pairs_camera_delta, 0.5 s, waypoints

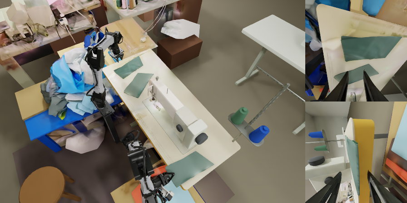R 114 461 1123, 86 -20 47, -26 61 75, 57. L -273 -343 1500, 9 49 87, 72 -63 28, 30. Camera 1197, 0 -56 -83

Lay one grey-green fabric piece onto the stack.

R: position x=+2 y=-1 z=-6 rotation rx=-1.5 ry=+0.5 rz=-1.0 grip=-1 | L: position x=+0 y=+0 z=+0 rotation rx=-0.1 ry=+0.0 rz=+0.0 grip=-1
